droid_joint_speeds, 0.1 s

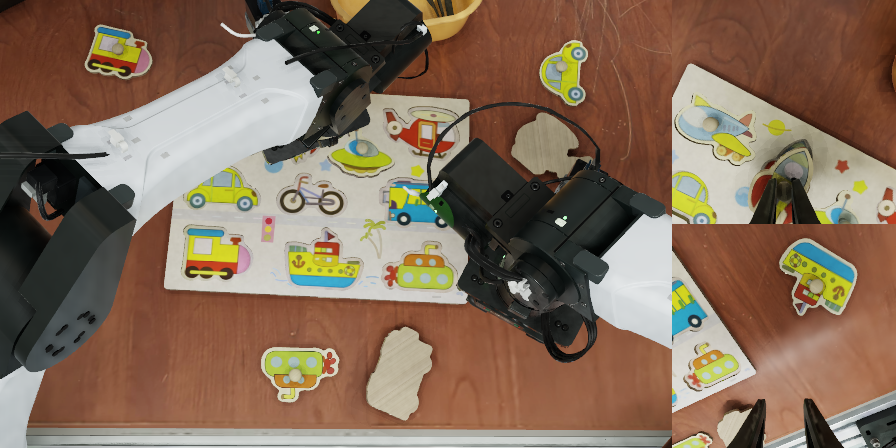R joints 45 79 52 -61 7 74, 171 -164 72, 9 -7 -99, -50 -87 1, 30. L joints -45 123 96 -55 -21 -68, 359 37 44, 33 17 -93, 42 -91 -2, 11. Camera -2 5 850, 30 -1 -96, 0 -100 1

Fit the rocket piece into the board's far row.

[0.00, 0.00, 0.02, -0.03, -0.01, 0.01, 0.68, -0.02, 0.01, -0.05, 0.07, -0.02, -0.02, 1.00]
